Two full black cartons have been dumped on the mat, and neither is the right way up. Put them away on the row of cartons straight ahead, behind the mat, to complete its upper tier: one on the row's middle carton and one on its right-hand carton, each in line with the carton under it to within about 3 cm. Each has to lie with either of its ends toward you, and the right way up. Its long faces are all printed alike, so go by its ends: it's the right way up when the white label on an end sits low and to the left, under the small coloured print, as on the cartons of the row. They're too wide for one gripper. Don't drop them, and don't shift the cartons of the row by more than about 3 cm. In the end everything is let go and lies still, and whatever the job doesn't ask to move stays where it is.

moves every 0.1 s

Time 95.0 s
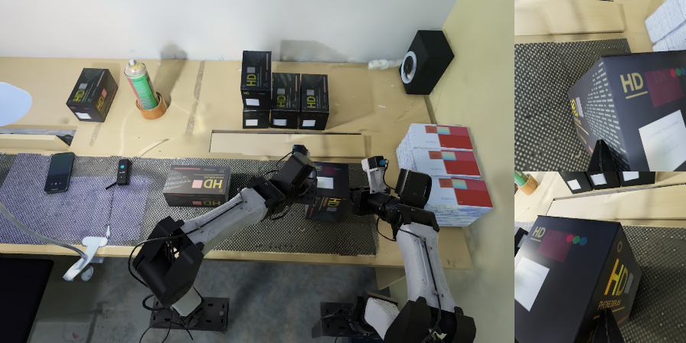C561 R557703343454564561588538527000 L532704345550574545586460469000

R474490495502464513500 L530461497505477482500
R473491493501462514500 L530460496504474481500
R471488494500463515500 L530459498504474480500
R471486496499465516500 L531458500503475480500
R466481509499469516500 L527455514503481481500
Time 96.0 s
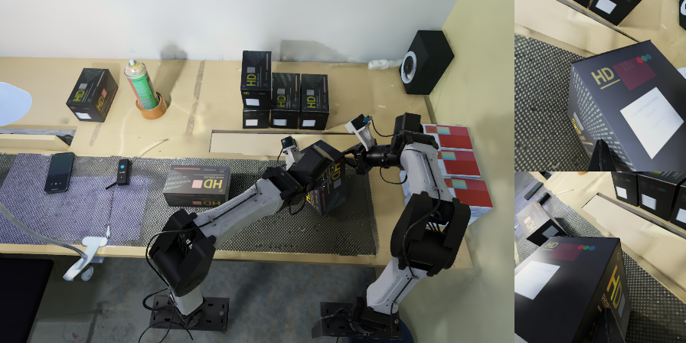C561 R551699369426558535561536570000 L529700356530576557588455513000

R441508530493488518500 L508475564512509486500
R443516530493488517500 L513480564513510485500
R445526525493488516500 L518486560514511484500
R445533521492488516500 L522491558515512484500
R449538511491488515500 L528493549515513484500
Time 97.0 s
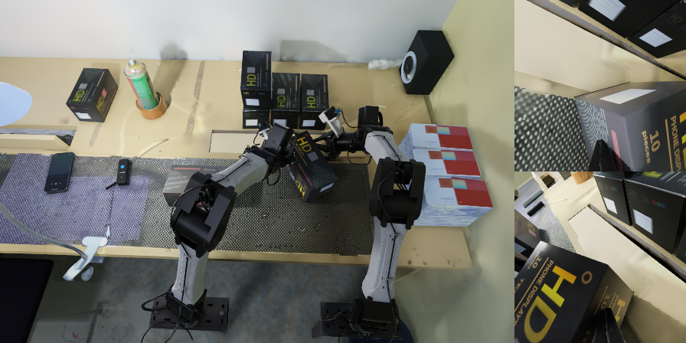C561 R539722395418548531551539577000 L516723383529579555588456517000

R467512478488491508500 L529474510511510489500
R475512481489494506500 L522480507508508492500
R485512487491496503500 L509490505505505496500
R495513494494499500500 L497499502501502500500
R503513498495500499500 L488502499500501502500
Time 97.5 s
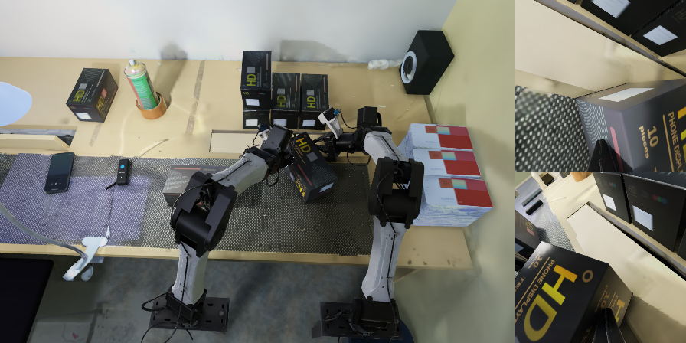C561 R539723395418549530551539576000 L516724383528579554588456517000

R511511502496501498500 L480503496499500503500
R508510500496500500500 L484502495
R504510500496499500500 L485499497
R502512497496499500500 L488493500
R499512497496498500500 L491490501
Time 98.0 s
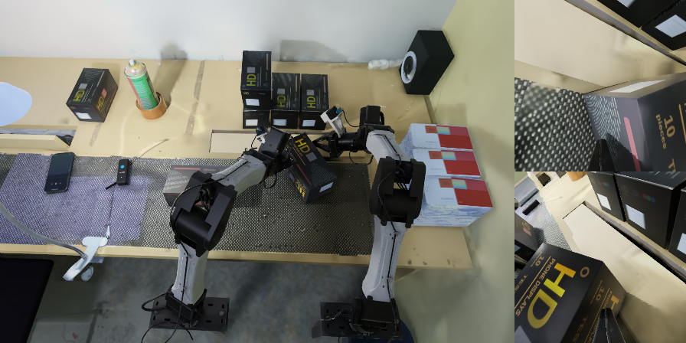C561 R541723396419550531553539575000 L514727381528581552589458518000

R498511496496498500500 L491491501
R498511497496498500500 L491491501
R498510496497499500500 L492491501
R498506497 L494493500
R499502498 L497497499
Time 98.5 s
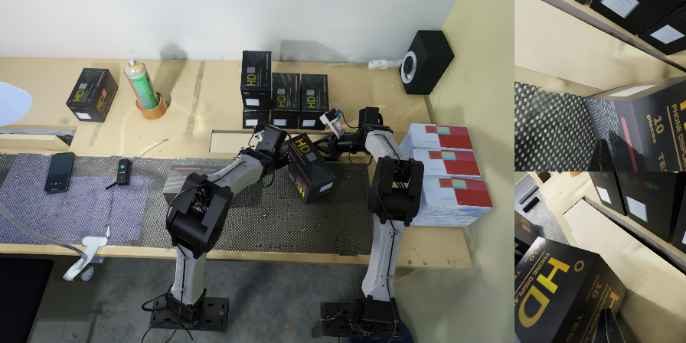C561 R541725396419550529552541575000 L512725382528580554589457517000

L498502498
L498503499
L499503499
L499503499
L499503499
L499502500
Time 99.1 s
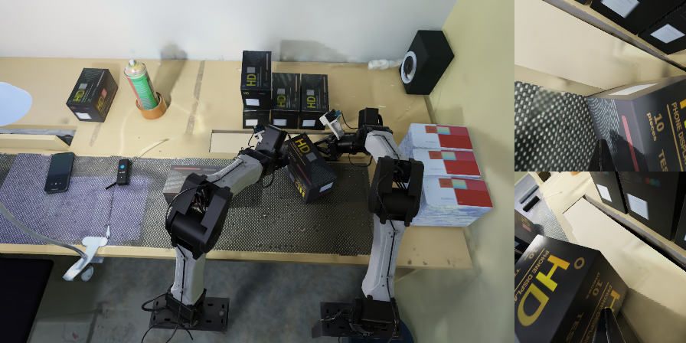C561 R541726395419551528552542574000 L512724382528580553589458516000

L499502500
R500498501 L499502500
R500498501
R500498501
R510493496 L499494492
R519488492502501500500 L498486484500499500500
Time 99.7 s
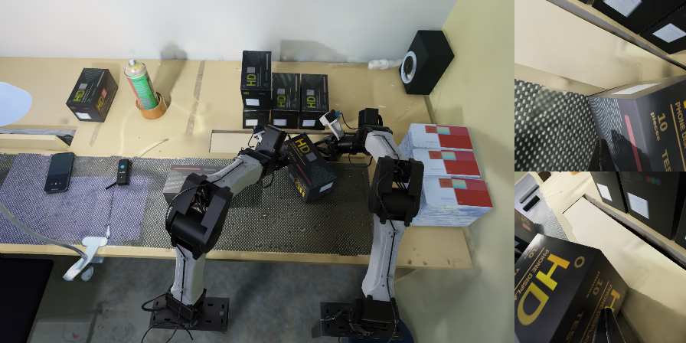C561 R541726395419551528552542574000 L511725381527581553590459517000

R532483479504501500500 L500477469501499500500
R542476469505502499500 L506466460503498499500
R545470458509502499500 L518469449504498499500
R543469453512501499500 L527478442504498499500
R526482453513500499500 L533502447503497500500
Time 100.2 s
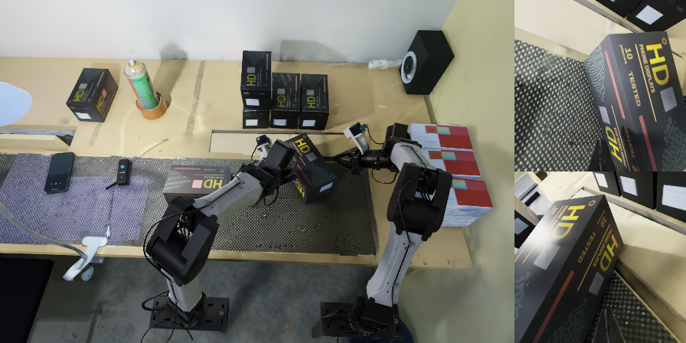C561 R558724380421551535557539572000 L515716363527579556590459514000

R511495457513500498500 L534519457503495500500
R492505475512500498500 L528528483503493499500
R480507495513499498500 L523530503504493498500
R478498507512499499500 L522520516505494496500
R477491505509499500500 L523507518505496495500
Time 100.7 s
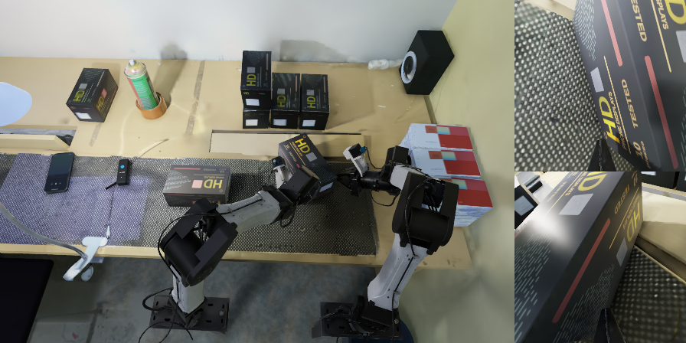C561 R555730368421549538557534575000 L524726355523579557591461517000

R475484497503497504500 L535484519508500489500
R474481491500496508500 L545467521511502483500
R471480486496494511500 L551458518513504479500
R466479478493492515500 L554455515513506476500
R470479472494492514500 L555455507512505477500
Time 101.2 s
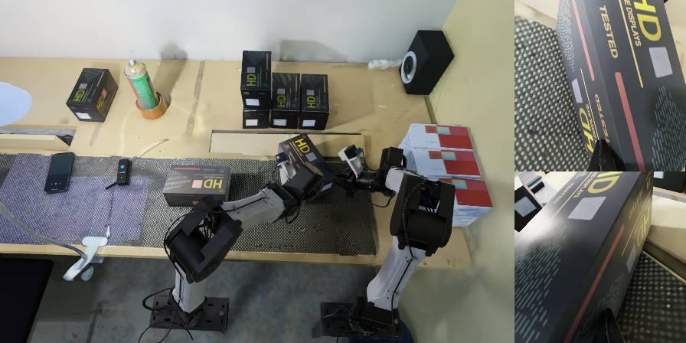C561 R552730368421548538557533575000 L528723358527575561588456516000

R475479465495492514500 L555456500512504478500
R482479450493493514500 L558458485511503479500
R487480438491494514500 L561460473510503478500
R487467437490495515500 L560450467509504479500
R485453440489496517500 L557438467508504479500
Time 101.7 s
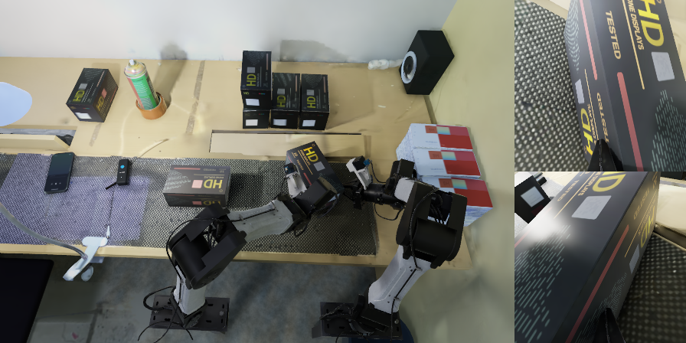C561 R557729356423550539559534573000 L533722348523574563589457517000

R477439462493495517500 L548425484509505479500
R471429482496495516500 L541416499510505479500
R463428503498495515500 L533417517509507481500
R458429516499494514500 L527419527508508482500
R451436524498494514500 L520426536508510484500
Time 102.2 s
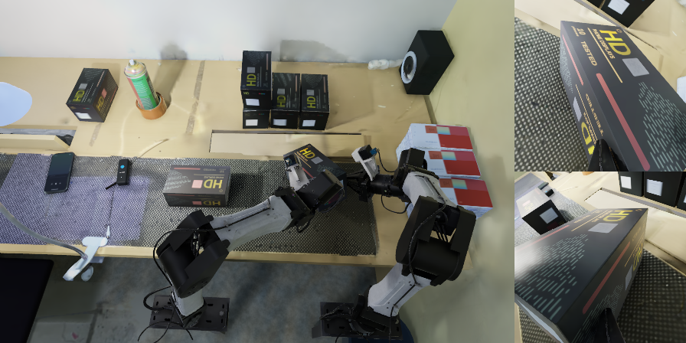C561 R555712359423549541559531574000 L531708351522572566589457518000

R449442527497493513500 L517432538508512486500
R448451530496493511500 L517440539508513487500
R449459534496493510500 L518447540507514487500
R449470537497493509500 L519455543508515487500
R449477538498494507500 L520461546508515487500
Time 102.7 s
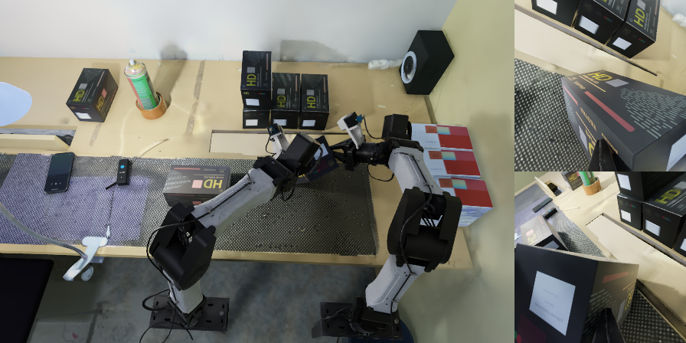C561 R544700376421547539557532576000 L520698367519573566590460518000

R450485535498494507500 L522466549511514487500
R451489533499493506500 L525467549512513486500
R454494527499493506500 L529470543513513486500
R457497522499493505500 L532471541513513485500
R463499511498493505500 L537472530513513485500
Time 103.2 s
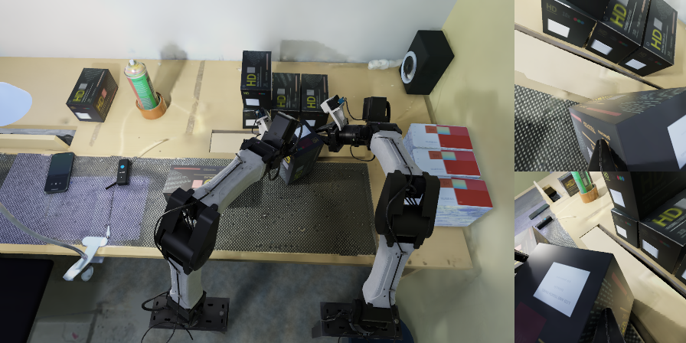C561 R535701391420546538555533577000 L511702382517574565590462520000

R468501503497493504500 L540474522511512486500
R478501500497496502500 L537477514509511488500
R484503501498498500500 L531484511506509490500
R493504506500501498500 L521491508504506494500
R502505512502504495500 L512498506501504497500
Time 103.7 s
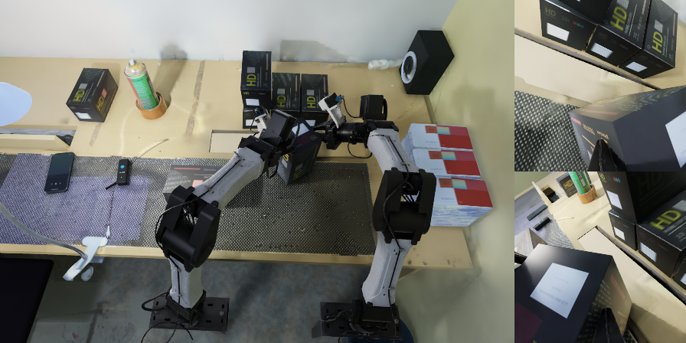C561 R535702393420546538555533577000 L511702383518574565591462518000

R510505517502505495500 L504500503500503498500
R517505520503505495500 L496503499499502499500
R515503518503504496500 L499502498
R511501513502503496500 L501502498
R508499509502503497500 L504496500
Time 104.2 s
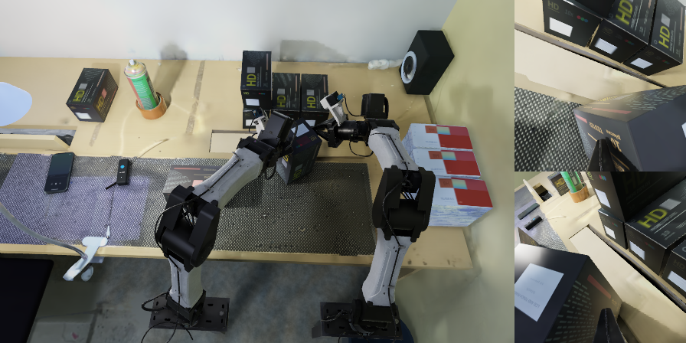C561 R537703396422548541558530575000 L510704382518575563591463518000

R504499507502502497500 L504494501502502498500
R504500506501502497500 L504494501502502498500
R504500506501502497500 L504494501502501498500
R503499506 L504494501
R502500504 L503494501
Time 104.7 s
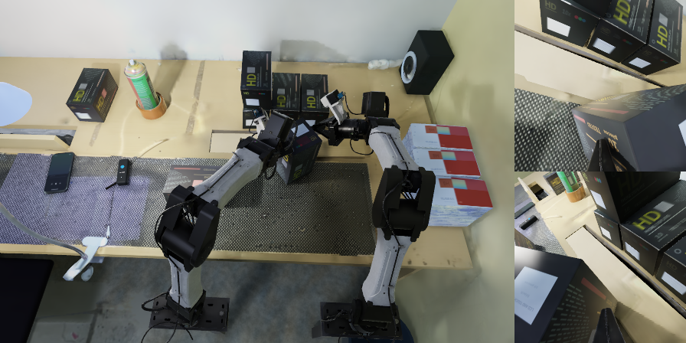C561 R538703397424549543560528575000 L510704382519575564591463517000

R501501502 L502495500
R500502500 L502497500
hold
hold
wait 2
R502499497502499501500 L500493491501500501500
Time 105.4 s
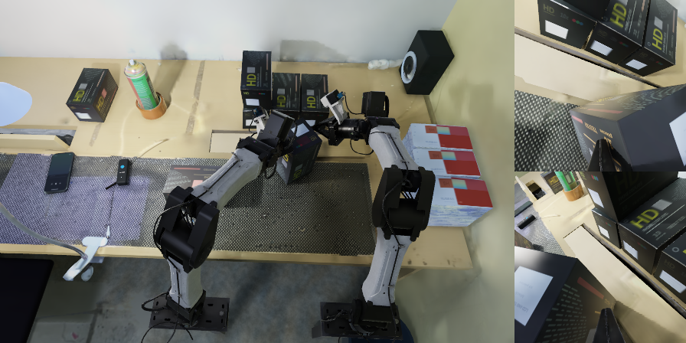C561 R538703398425550543561528574000 L510702382520574564591461517000

R504499493502499501500 L498485482503499502500
R512497483504498502500 L497478467506498504500
R520494473505497504500 L500473456508497505500
R522487465509496505500 L507490458512495508500
R520476463514494506500 L511509467514492510500
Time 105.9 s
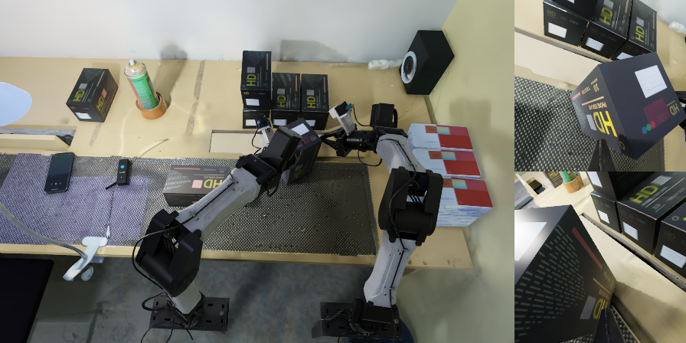C561 R546709390424550542560531574000 L513695367518568571592464511000

R498478477515493506500 L506528494513491510500
R479485492515493505500 L501533518511490508500
R472489496511494505500 L502518529510491503500
R470489492507494505500 L506510526507494501500
R471484486503493507500 L514496518506498497500
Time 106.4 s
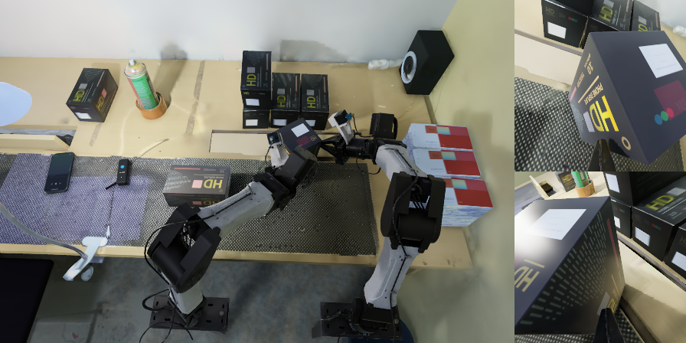C561 R542709386420543542556525579000 L517704368511562578594468512000

R471480481501492509500 L522487516507501493500
R471477478500491510500 L529479515508504490500
R471474477499490511500 L533477514509506488500
R472473479500493510500 L532474516510510489500
R473471480501496510500 L531472516512515490500
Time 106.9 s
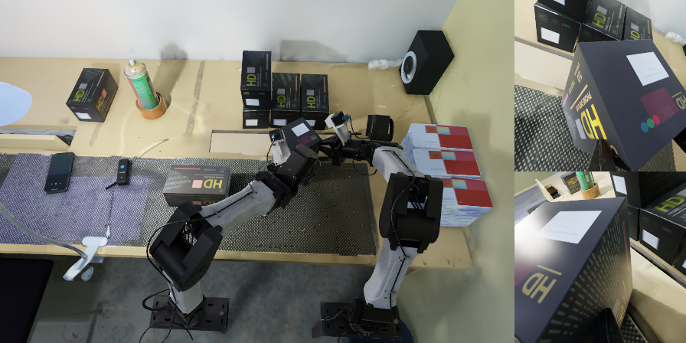C561 R539709385419541542554526580000 L519702370514559580593465509000

R473471480502501509500 L529472516513521491500
R472471479501504508500 L527472515514526491500
R470471478501506507500 L526474512514531492500
R468471479501507507500 L527474509514534492500
R467470480503508507500 L527473508515536492500
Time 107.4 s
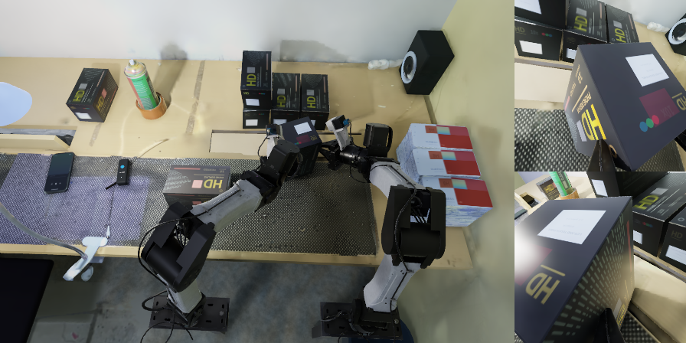C561 R540709384428543555568526569000 L517702373528556578594467490000

R466469482504508508500 L528473506515537493500
R465464483506508508500 L529471505516537493500
R464460485508508509500 L530469503516538493500
R463457489508507509500 L530469505516537492500
R462454493509505509500 L530468508516537492500
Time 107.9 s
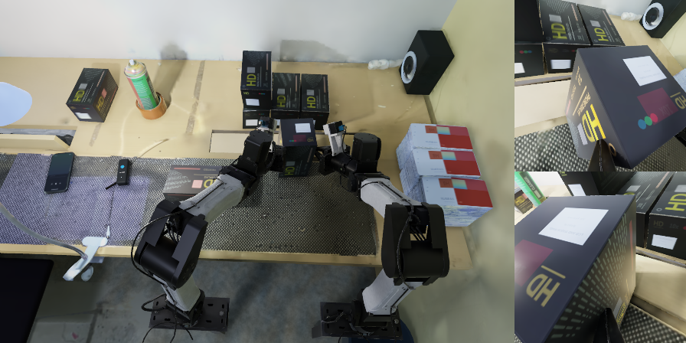C561 R537708381446546570584527547000 L512702378549551570587470461000

R463451508507498508500 L534465521515530492500
R465449520506492508500 L538462532514524492500
R467451533506489508500 L542466538514520492500
R466459540505487508500 L543477536511520492500
R465469539505486509500 L544487532510520492500
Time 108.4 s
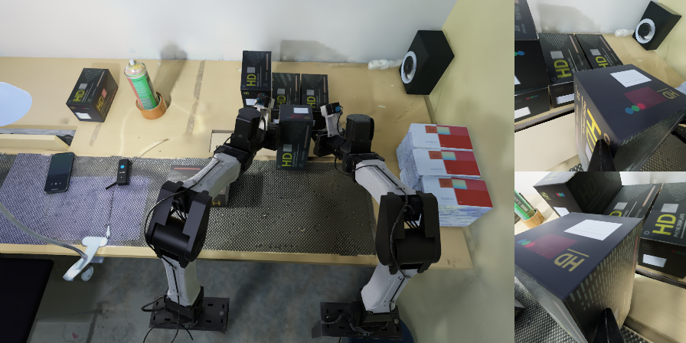C561 R536703394451549572587528541000 L511696396554544572584474452000

R466475538505486509500 L547492531510521492500
R465481531504486509500 L547498525509521493500
R464485526504485509500 L548503519508521494500
R463488514503485509500 L547507506505521494500
R463489505503486509500 L547510496502520495500
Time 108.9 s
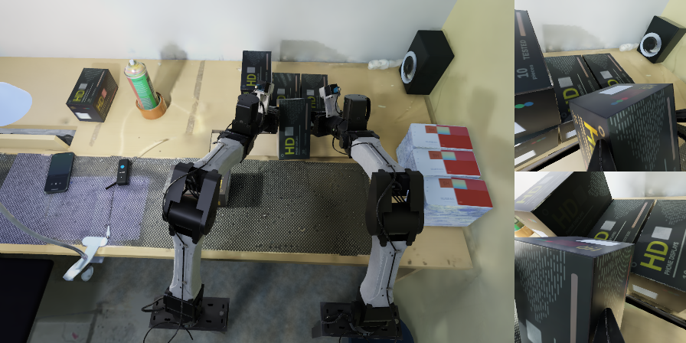C561 R537704410450548572586529541000 L512698412555537575583477450000

R471489498502489507500 L540510491500518496500
R479491496501492506500 L533512490498515497500
R492492499501496504500 L520514494497510499500
R503494503502500502500 L508516499497505500500
R512495504502502501500 L499517501497504501500
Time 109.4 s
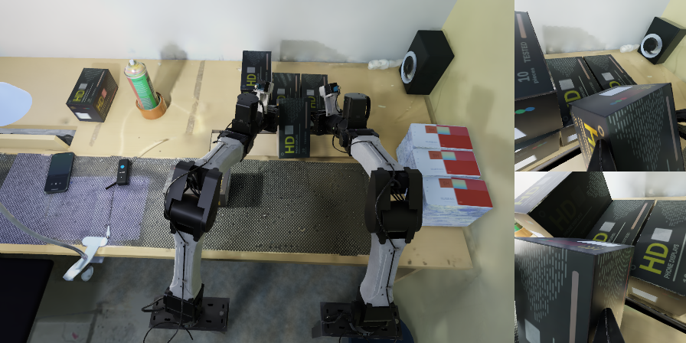C561 R537704412449548572586530541000 L512698414556536575583477449000

R521496506502504501500 L490518503497502501500
R517496505502503501500 L492517502497502501500
R513496504 L499517501497503500500
R504496502 L499517501497502501500
R499496501 L499517501497502501500
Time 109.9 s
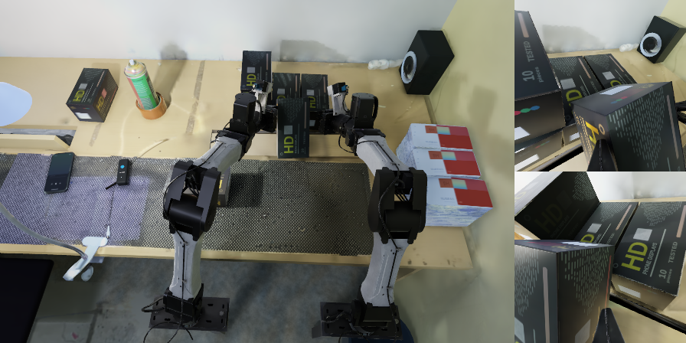C561 R543704413452548574588530538000 L511699414557536574582477448000

R498496501 L499517501497502501500
R498496501 L499517501497502501500
R498496501 L499517501497501501500
R498496501 L500514501
R499496501 L499507501
